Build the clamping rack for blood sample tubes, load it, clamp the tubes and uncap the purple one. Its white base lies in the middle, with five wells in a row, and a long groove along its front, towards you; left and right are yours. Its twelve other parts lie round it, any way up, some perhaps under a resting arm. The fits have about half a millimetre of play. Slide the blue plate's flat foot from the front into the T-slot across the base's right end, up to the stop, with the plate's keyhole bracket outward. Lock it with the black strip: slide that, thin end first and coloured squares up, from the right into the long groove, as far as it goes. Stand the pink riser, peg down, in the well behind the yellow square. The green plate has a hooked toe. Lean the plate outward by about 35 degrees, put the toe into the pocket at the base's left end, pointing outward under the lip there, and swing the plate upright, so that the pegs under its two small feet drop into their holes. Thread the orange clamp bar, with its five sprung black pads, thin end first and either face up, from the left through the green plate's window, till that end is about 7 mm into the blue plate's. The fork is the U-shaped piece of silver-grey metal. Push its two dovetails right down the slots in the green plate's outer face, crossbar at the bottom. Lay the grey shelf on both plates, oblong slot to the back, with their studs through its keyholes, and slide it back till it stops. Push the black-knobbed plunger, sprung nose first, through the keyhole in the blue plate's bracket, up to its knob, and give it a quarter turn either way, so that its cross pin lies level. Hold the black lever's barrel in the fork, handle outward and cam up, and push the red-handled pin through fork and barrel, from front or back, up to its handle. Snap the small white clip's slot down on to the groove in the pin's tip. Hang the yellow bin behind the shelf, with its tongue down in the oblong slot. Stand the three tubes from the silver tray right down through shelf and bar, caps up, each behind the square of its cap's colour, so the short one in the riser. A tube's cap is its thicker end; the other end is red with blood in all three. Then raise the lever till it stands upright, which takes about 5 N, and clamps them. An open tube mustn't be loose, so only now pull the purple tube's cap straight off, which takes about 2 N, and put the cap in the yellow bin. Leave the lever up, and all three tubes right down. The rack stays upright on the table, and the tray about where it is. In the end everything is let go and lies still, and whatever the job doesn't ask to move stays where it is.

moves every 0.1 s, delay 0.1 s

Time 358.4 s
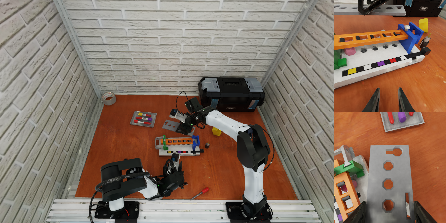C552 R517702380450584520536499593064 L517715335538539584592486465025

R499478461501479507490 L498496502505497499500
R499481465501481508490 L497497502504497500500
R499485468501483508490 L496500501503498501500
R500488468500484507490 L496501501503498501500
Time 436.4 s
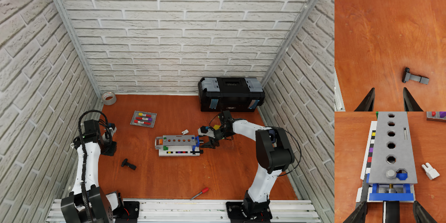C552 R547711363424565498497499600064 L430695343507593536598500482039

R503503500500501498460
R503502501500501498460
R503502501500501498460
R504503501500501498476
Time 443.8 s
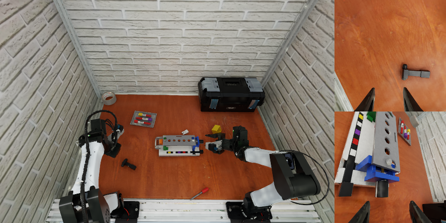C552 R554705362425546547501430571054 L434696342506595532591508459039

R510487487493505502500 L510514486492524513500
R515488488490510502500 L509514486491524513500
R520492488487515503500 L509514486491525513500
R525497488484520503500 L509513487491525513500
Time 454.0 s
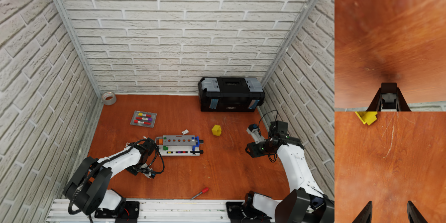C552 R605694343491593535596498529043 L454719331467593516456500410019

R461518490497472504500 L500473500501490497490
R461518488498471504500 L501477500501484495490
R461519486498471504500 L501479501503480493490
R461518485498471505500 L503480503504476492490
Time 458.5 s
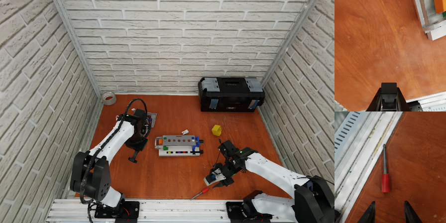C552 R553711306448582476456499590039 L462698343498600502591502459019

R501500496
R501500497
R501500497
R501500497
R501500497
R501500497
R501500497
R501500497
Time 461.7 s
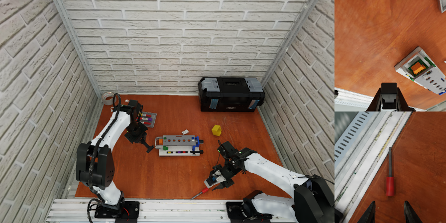C552 R552711304448581472452499588039 L468694353525597500566483573019

L506511512491472494490
L506512512490472494490
L505512512490472493490
L505513512489472493490
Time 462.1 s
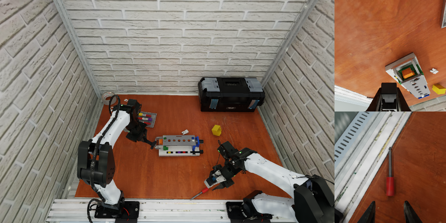C552 R552711304448581472452499588039 L470695356531595501544485589019

L505514512489472493490
L506516511489474493490
L505518510489475493490
L503517507491482495490
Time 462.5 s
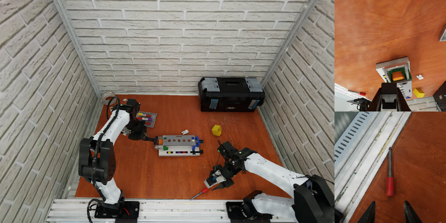C552 R552711304448581472452499588039 L472696359536593502519490598019

L502519503492486496490
L502521500492489497490
L501523499492490497490
L500521499493493498490
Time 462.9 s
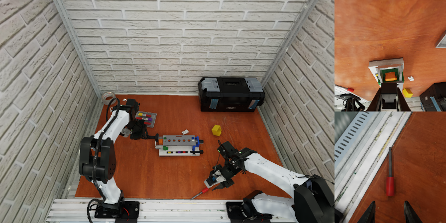C552 R552711304448581472452499588039 L473697361540592504505494600019

L500521499494495499490
L500521498495496499490
L500520497495497499490
L500519496495498500490
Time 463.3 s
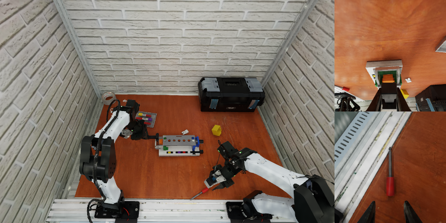C552 R552711304448581472452499588039 L473699362540591505500495600019

L499516497495499500490
L499516496495499500490
L499516495495500500490
L499515495495500500490
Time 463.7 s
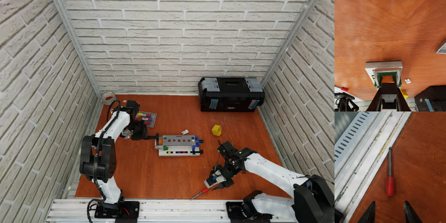C552 R552711304448581472452499588039 L473700362541591505499495600019

L499515495495500500490
L499515495495500500490
L499515495495500500490
L499515495495500500490
L499513496496500500490
L499508497
L500503499
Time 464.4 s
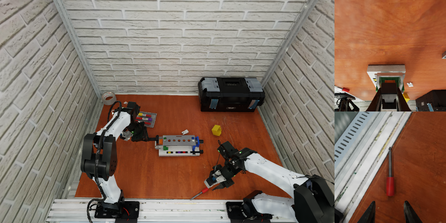C552 R552711304448581472452499588039 L473703361540592501499499600019

hold
hold
hold
hold
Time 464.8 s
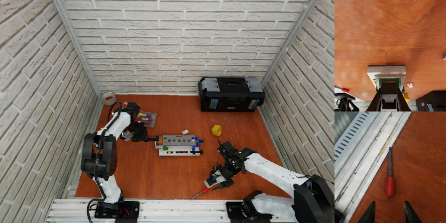C552 R552711304448581472452499588039 L473704361540591501499499600019

R498504499
R496508499
R493515497501501499500
R491521495
R492518497
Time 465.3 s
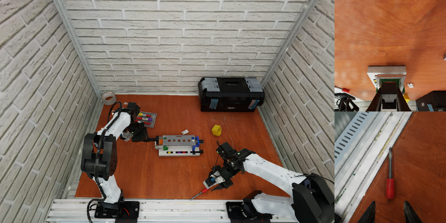C552 R551713302448581471452500588039 L473704361540591501499500600019

R493517501
R493514504503502499500
R494515502502502499500
R495514502502501499500
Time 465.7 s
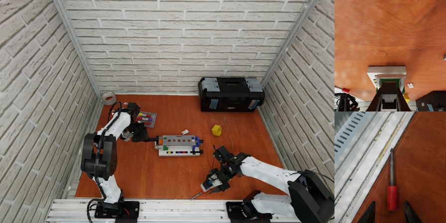C552 R549717301448581471452501588039 L473704361541591501499500600019

R497513502503502499500
R497512502503501499500
R497512501503501498500
R497511502503501498500
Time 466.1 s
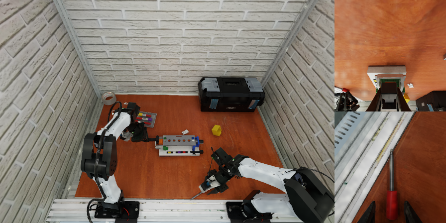C552 R547720300448580471452501588039 L473704361541591501499500600019

R499510502503501498500
R500508503503502498500
R501506503503502498500
R502505503502501498500
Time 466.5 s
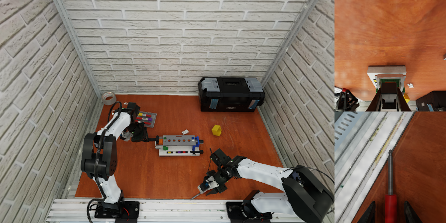C552 R546722300448580472452500588039 L473704361541591501499500600019

R502505502502501498500
R502505502502501498500
R502505502502501498500
R502505502502500498500
R502505502502500498500
R502505502503500498500
R502504503503500498500
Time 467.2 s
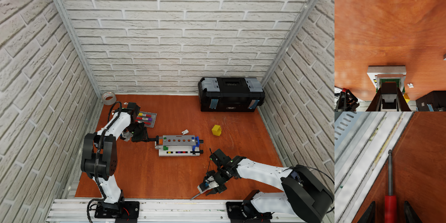C552 R546722300448581471453501588039 L473704361541591501499500600019

R502504503503500498500
R502504503503500498500
R502504503503500498500
R502504503503500498500
R502504502
R501503501
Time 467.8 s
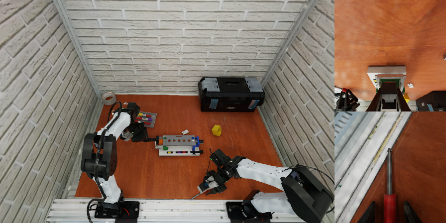C552 R547722301449581473453500588039 L473704361541591501499500600019

R501502500
hold
hold
hold
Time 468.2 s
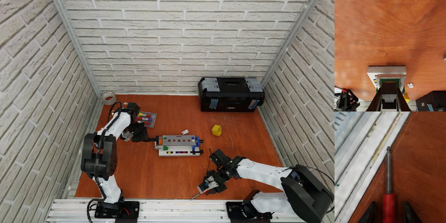C552 R547723301450582473453499588039 L473704361541591501499500600019

hold
hold
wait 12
R500500500500500500462
R500500500500500500462
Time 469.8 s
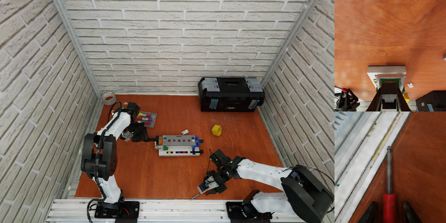C552 R547723301450582473453500588028 L473704361541591501499499600019

R500500500500500500484
R500500500500500500486
R500500500500500500486
R500500500500500500486
R500497500
R500494500
R500487500
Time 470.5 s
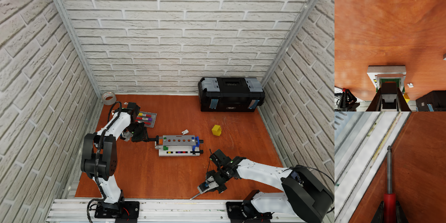C552 R547723301450582474453499588015 L473704361541591501499499600019

R500481500
R498475501
R497470502499501499490
R494472502498504496490
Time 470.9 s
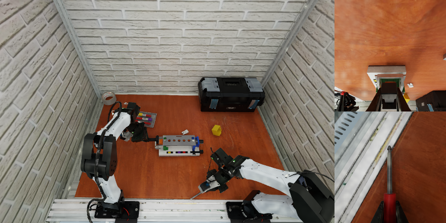C552 R547718301449582475453498588015 L473704361541591501499499600019

R493474502496507493490
R489477504495512488490
R486479507495516485490
R482482510495520483490
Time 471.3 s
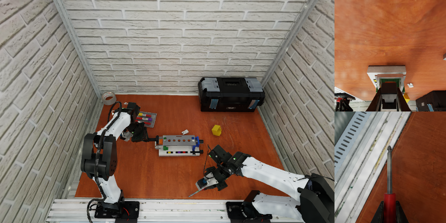C552 R543710301453585476457502590015 L473704361541591501499499600019

R482486512495523481490
R482488513496526481490
R482489514498527481490
R481490515500528483490
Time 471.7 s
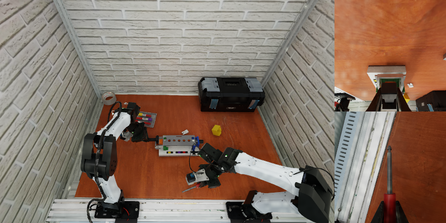C552 R537705303464591479475512596015 L473704361541591501499499600019

R481491516501528483490
R481492517503529485490
R480492517504529485490
R480493517505529487490
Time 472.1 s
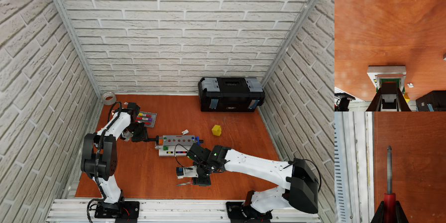C552 R530703306475596487500513599015 L473704361541591501499499600019

R479494517506529488490
R479495517508530489490
R479496517509530490490
R479496518510530492490
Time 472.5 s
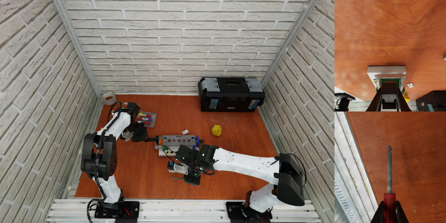C552 R523702309485599497526506596016 L473704361541591501499499600019

R479496519511529494490
R479496519512529495490
R478497519513529496490
R477497519514529498490
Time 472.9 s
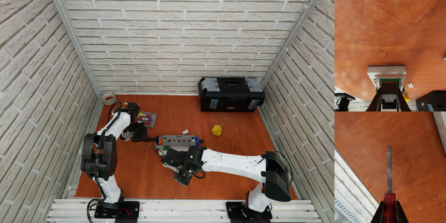C552 R516701312492599509550496587016 L473704361541591501499499600019

R478498520515529499490
R478498520516529501490
R477498521517528502490
R477499521517528503490
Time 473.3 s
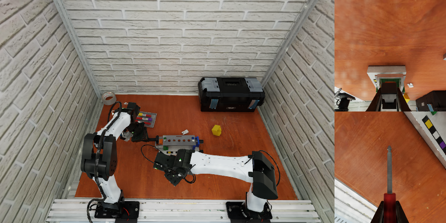C552 R509701315497598521570487570016 L473704361541591501499499600019

R476500521517527505490
R477501521518527506490
R477502521519526508490
R476502521519525509490
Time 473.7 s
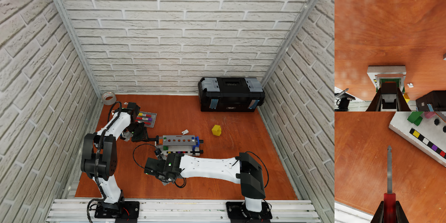C552 R502703317501594534585482549016 L473704361541591501499499600019

R475503521519525511490
R473504522520524513490
R473505522520524515490
R475506522519521515490
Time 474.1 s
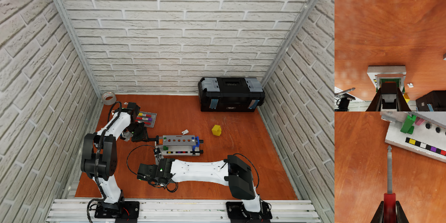C552 R496706320502589546595484527016 L473704361541591501499499600019

R477505522517518514490
R480502521515515512490
R482501520513511510490
R485500519512508508490
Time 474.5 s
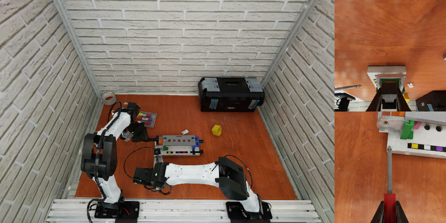C552 R492709323501584555599492510015 L473704361541591501499499600019

R488501517510507506490
R489502517510506505490
R491504517509505503490
R493503518508504502490
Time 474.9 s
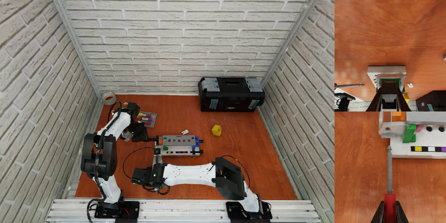C552 R490711325500581558600498504016 L473704361541591501499499600019

R494501517507503501490
R495499516506502501490
R496498514506502501490
R496498514506502500490
